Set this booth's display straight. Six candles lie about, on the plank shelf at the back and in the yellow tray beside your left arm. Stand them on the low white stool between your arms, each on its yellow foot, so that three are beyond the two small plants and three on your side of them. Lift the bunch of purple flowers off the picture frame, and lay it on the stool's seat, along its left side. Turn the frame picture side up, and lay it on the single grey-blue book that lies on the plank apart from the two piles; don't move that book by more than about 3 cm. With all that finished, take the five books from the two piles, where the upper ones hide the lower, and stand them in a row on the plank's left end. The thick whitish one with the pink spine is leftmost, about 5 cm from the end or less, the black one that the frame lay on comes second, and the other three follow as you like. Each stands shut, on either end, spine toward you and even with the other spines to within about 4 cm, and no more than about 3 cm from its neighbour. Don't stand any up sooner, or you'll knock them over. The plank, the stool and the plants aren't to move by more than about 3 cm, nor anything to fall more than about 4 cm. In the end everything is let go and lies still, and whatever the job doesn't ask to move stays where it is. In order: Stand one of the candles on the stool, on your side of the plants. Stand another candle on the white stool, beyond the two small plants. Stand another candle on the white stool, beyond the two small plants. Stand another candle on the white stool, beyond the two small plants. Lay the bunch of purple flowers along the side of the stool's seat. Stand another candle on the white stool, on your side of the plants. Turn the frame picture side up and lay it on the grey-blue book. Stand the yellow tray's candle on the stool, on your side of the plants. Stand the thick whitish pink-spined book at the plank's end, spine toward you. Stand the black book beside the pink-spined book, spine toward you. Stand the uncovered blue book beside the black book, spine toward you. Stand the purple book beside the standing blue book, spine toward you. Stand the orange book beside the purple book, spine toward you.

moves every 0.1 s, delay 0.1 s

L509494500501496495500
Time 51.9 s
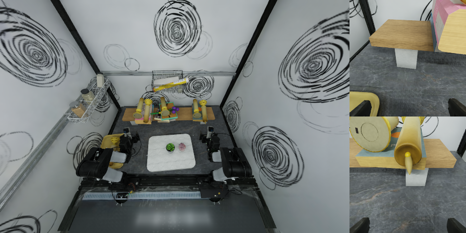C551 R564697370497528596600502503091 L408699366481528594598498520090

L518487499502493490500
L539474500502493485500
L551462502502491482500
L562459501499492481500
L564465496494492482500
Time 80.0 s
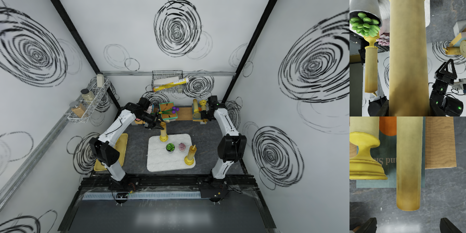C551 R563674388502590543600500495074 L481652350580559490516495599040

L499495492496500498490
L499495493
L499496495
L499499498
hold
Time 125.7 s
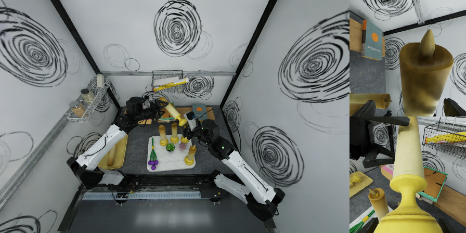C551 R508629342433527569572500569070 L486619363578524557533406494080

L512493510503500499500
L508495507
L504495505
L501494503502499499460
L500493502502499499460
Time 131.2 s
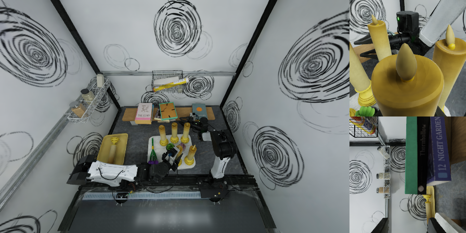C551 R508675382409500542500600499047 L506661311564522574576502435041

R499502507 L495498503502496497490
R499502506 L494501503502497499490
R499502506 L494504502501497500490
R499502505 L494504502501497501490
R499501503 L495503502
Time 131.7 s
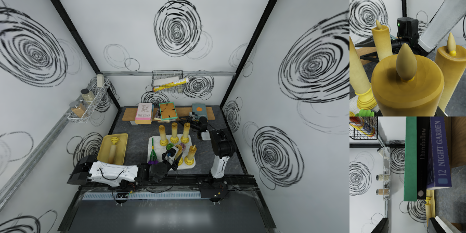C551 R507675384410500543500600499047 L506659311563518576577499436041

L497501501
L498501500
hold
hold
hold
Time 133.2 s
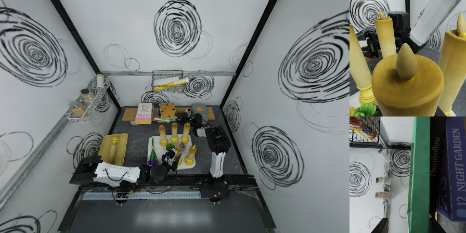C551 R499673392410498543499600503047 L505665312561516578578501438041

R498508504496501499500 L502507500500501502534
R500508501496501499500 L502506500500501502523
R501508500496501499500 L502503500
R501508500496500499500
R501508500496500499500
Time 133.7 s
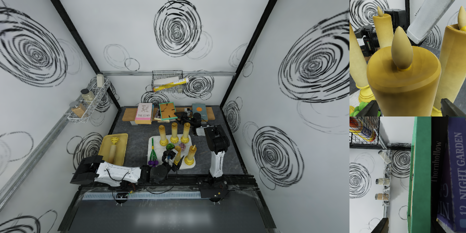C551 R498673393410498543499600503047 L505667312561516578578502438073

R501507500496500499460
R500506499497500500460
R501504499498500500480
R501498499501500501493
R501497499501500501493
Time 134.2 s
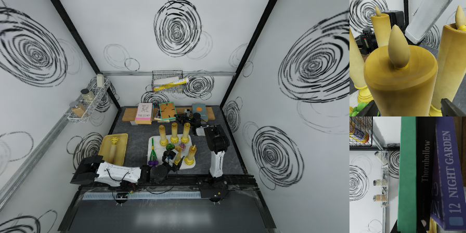C551 R498676393410501543500600499015 L505667312562516577578502437073

R500498499501500501493
R501498499 L489497492499497499500
R501498499 L479495485499495498500
R500497499 L468494472498497498500
R500497500 L461493466496500498500
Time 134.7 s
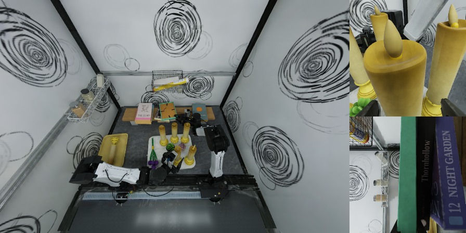C551 R498676393410500543500600499015 L504666308562517576577502436073

R500491498 L455501474492504504500
R500485496 L451511485489507510500
R500475494 L443525503485508518500
R501466491 L439537512482510525500
R500460490 L431546522477506529500
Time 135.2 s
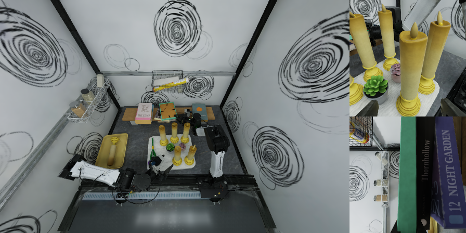C551 R498675393410501544500600497015 L487662300569525568571495430073

R500457490 L426549523472503531500
R499463492504500501490 L424544520470499529500
R499470494504500501490 L425535515470496526500
R498476496504500501490 L428532508472494523500
R499477497505500501490 L430529503474493520500
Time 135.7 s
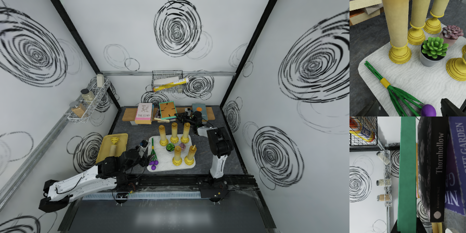C551 R498670391410503543500600494015 L456674316548562562581495442073

R499475497506500501490 L432524498476492516500
R499474497507500501490 L434520497478491514500
R499475497507500501490 L436517493481490511500
R499480498506500501490 L437515490483490509500
R499488500504500500490 L436513487486490507500
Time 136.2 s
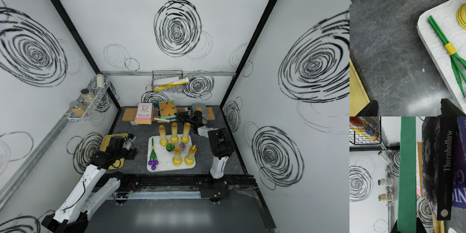C551 R498666390410502544500600496015 L425683322517585550595499469073

R499496502 L436511486487489506500
R500498503 L434511485489489505500
R500498503 L432511486490489503500
R500498503 L431514486492488501500
L431516489494487500500
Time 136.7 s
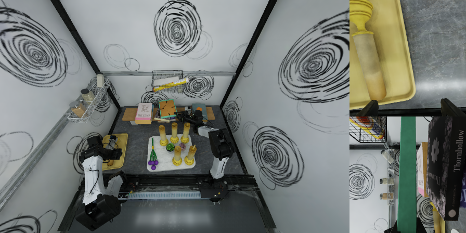C551 R498664390410500544500600499015 L394690316498594534600502501073

R500502501 L445522497499491500500
R500504501 L457525506502495502500
R500504500 L476524511504499503500
R500503500 L489524512504501502500
R500503501 L496515509503501501500
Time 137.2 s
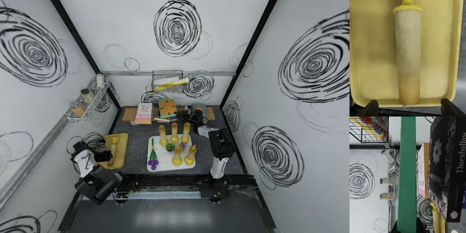C551 R498663390410500544500600500015 L375702315496596527599500514073

R500503500 L498505507503500501500
R500503500 L500499505
R500503500 L503499502
R500502500 L505500501
R500502500 L506500500
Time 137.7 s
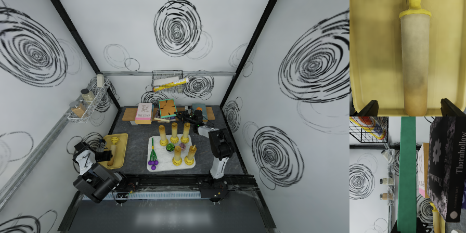C551 R498663390410500544500600500015 L373704316493595529599503514073

R500502500 L505500500
R500503500 L504500500
R500502500 L503499499
R500502500 L503500499
R500502500 L502500499
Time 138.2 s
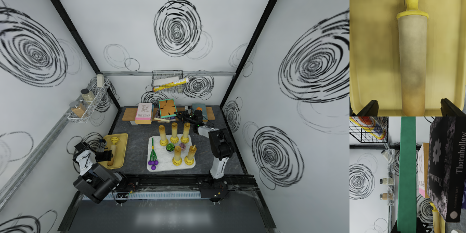C551 R498663390410500544500600500015 L374704317494595530599502514073

R500502500 L502501499
R500502500
R500502500
R500502500
R500502500
R500502500
R512502491503492500490
R524502482507484500490
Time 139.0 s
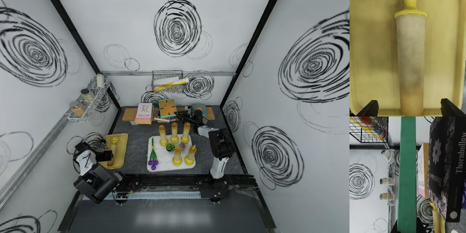C551 R498663390410500543500600499015 L374704317495595530599501514073

R546501478521486496490
R564500479534493492490
R561497478546502487490
R551490477554507484490
R541482481557515481490
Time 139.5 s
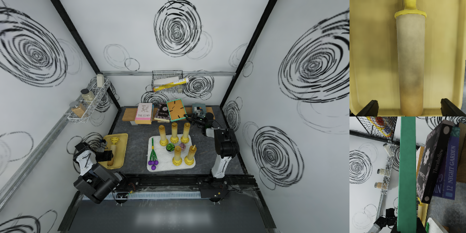C551 R519668387409497541508597523015 L374704317495595530599501514073

R536474485558521479490
R536471490555528476490
R538473496552533475490
R541477501546539474490
R542481504542541473490
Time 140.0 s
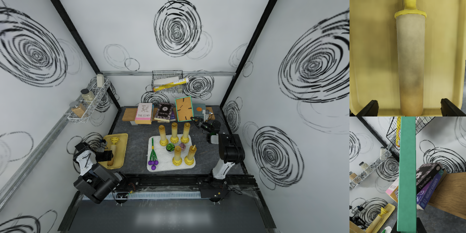C551 R532665382420490560542563566015 L374704317495595530599501514073

R543483505537544471490
R544483506533545469490
R544482507529546467490
R543482507525547465490
R539485507520546463490
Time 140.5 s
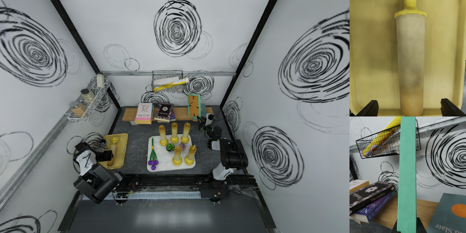C551 R545664384453486587586514549015 L374704317495595530599501514073

R539488508515545461490
R537492510508544459490
R536496511503543458490
R531497512498540457490
R529495513496537456490
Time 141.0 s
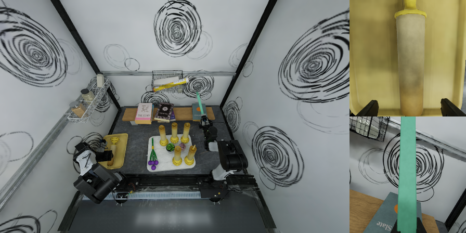C551 R554664389492488599593463503015 L374704317495595530599501514073

R524499512492534454490
R521506510488532454490
R515513506484530453490
R511515503481527453490
R507515500480524454490
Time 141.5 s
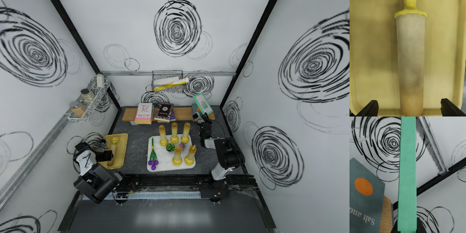C551 R559667393523494597552417483015 L374704317495595530599501514073

R505515498480521456490
R499521498484516465490
R494528499488511474490
R496527500495507486490
R500519500501504494490
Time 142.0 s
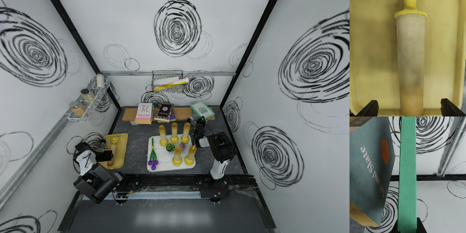C551 R557681393539504592503400503015 L374704317495595530599501514073

R504500500507503500490
R504489499508503503490
R504488498507502503490
R503488499507502504490
R502489499506501504490
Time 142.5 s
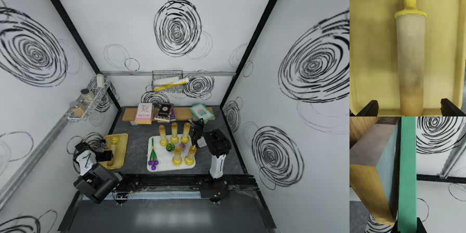C551 R557686393542503591497400505015 L374704317495595530599501514073

R502490499506501504490
R501492499505500503490
R501493499504500503490
R501496499503500502490
hold
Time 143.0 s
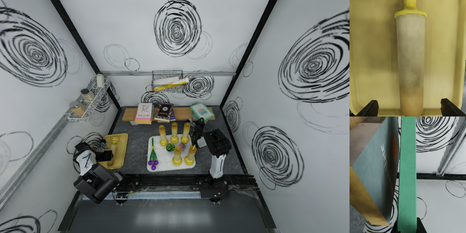C551 R557684393542500591499400500015 L374704317495595530599501514073

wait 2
R500503500
R500503500
R500503500
R500503500
R500503500
R500503500
R499502500
R505509501
R511516502
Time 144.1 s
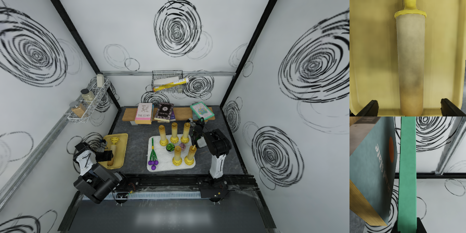C551 R557683393542498591501400498015 L374705317495595530599501514073

R510520502
R507518502
R501507502
R498501502
R498500502
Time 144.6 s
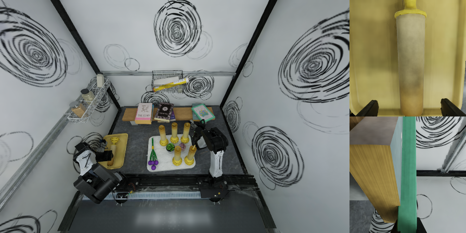C551 R560690393544499590500400499015 L374705316495595530599501514073

R498500502
hold
hold
hold
hold
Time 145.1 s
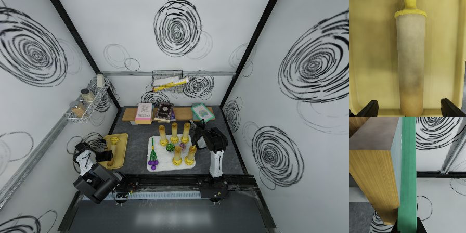C551 R560690394542499591500400499015 L374705316495595530599501514073

hold
hold
R501500500499500500529 L501510504
R500500500499500500529 L502520507500499499500
R500501500499501500521 L501528510
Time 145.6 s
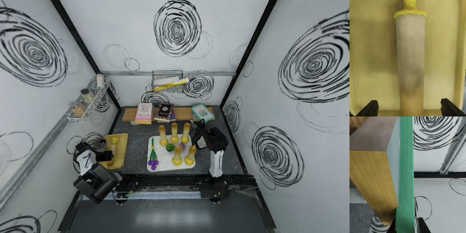C551 R560689394542498591501400497032 L375706317495595529599501514073

R500505500497501499500 L498528511
R500506500496501499500 L494522513502499502500
R500506500496500499500 L492518513503499503500
R496506488497502499500 L492513512503499504500
R493505475497503500500 L493511510503499503500
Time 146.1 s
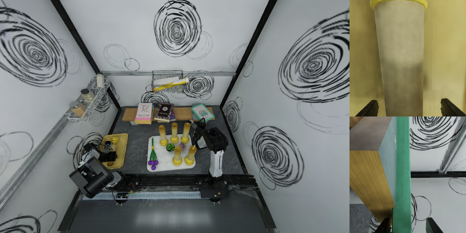C551 R560689394542498591501400497042 L376717319498596528599498513073

R490503464498502501500 L494505507503499503500
R486498460501500503500 L495502505502499502500
R503488473504501513510 L496499503502499501460
R519483484505502522510 L498499502501499501460
R529476490504502530515 L499500501501499500470
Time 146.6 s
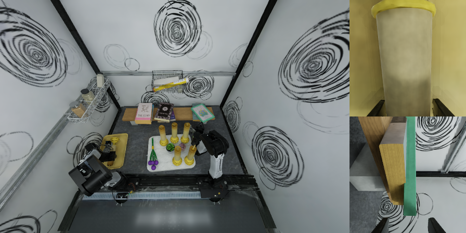C551 R556689383541502591506400499049 L375719321496595529599501513047

R531479491500500534510 L499500501500499500484
R517485489496494537515 L499500501500499500485
R505491487493490540510 L499500501500499500485
R491489486492485544515 L500493499
R483483486491483548510 L500487497500501500490
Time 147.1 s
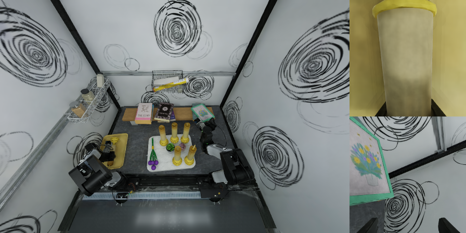C551 R567669379537508592549413488073 L375720321495595530599501514040

R477477483490481551515 L500477495
R473475480488481552510 L499468493
R471477476485480552505 L498466494
R470477474482481551500 L499469492501500500490
R473481474482483545500 L502480493
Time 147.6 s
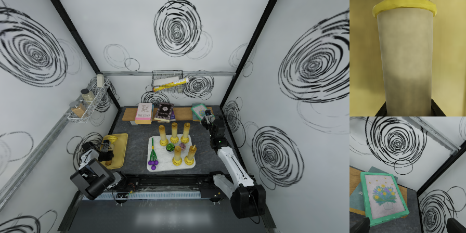C551 R562646373508520598590457502090 L374712320494595530599501514040

R475483475483485539500 L503488495
R482494479485490528500 L503491498
R489498484487494519500 L501491500
R493505489490496511500 L499491501
R496506493493497506500 L498491502502501502490
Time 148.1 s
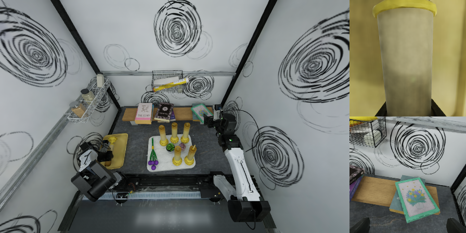C551 R557635366486529595599495516090 L376710318497596528599499514040

R497507496495498503500 L498491503502501502490
R497504498497498502500 L498494503
R498501498 L499497501
hold
hold
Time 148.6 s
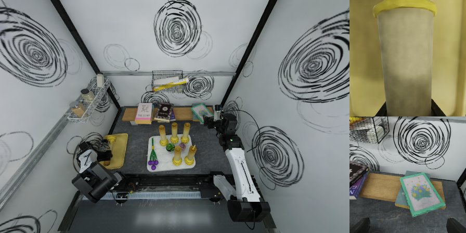C551 R556637365483533593598500518090 L375708319495596529599501513040

hold
hold
hold
hold
L514493502500494493490
L527486503499488486490
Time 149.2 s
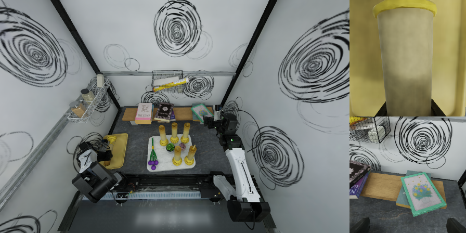C551 R556637364482534592598501519090 L375708318496596529599500514040

L549474504497483477490
L568466503494480470490
L582461497489479465490
L589459491485478461490
L590457485480477460490
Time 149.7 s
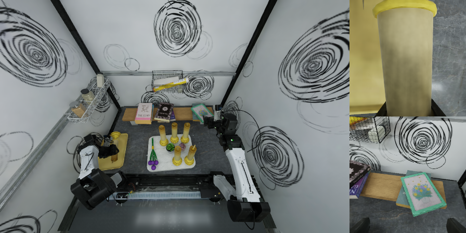C551 R556637364482534592598501519090 L394695323516595529593476527040

L590456482477477460490
L587453479474477462490
L585451477471477463490
L581448476467478465490
L579447476464480466490
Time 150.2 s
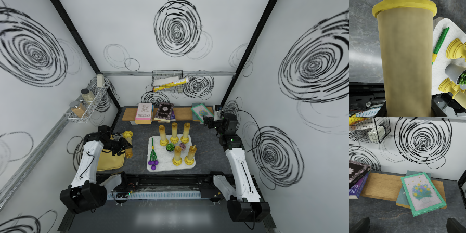C551 R556637364482534592598501519090 L427676321551584517569448550040

L575445475460482468490
L573445475456484470490
L569446476451487473490
L567447477449490476490
L565454479447495479490
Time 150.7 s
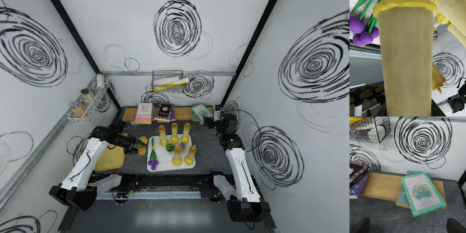C551 R556637364482534592598501519090 L456653312578562493543454578040

L564460481447500482490
L557481486454506485490
L551499491461510487490
L541525497474510490490
L533545501484509493490
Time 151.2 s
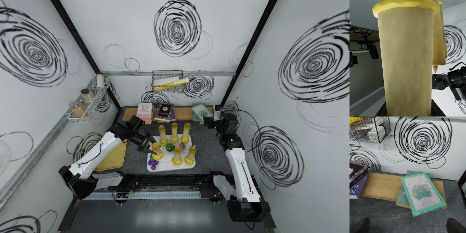C551 R556637364482534592598501519090 L478645305586533462543491590040

L521544503492505495490
L513535503497503496490
L507518502499502496490
L505509500498502497490
L504506498497502499490
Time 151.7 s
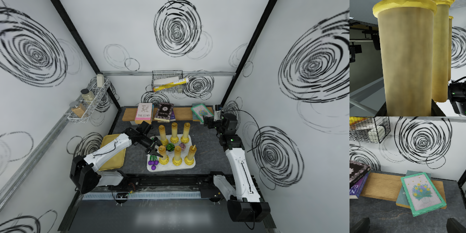C551 R556637364482534592598501519090 L484658307586526456547495588040

L503507496496502500490
L502507496495502501490
L502508495495502501490
L501507496495501501490
L500505497497501501490
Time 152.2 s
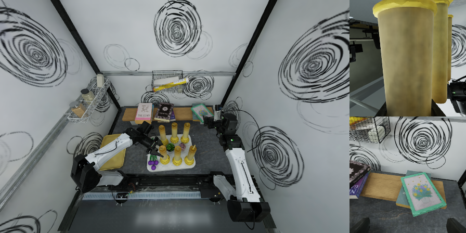C551 R556637364482534592598501519090 L485659306586525455548495588040

L500501499
hold
hold
hold
hold
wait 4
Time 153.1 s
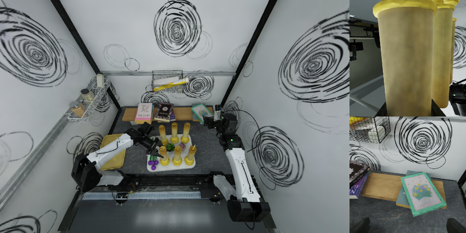C551 R556637364482534592598501519090 L485660306585524454548497588040

hold
hold
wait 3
L501505499
L501510498
L501515498
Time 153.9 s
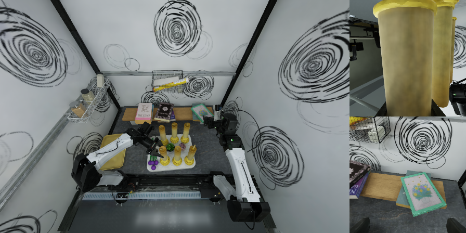C551 R556637364482534592598501519090 L485660306585524454548497587040

L500520498
L500518499
L500516500
L500512501
L500509500
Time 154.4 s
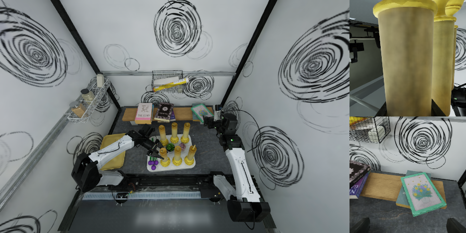C551 R556637364482534592598501519090 L485664305585524454549497587040

L500508500498499501535
L500508500498499501535
L499508499498499502523
L499507499
L499506499
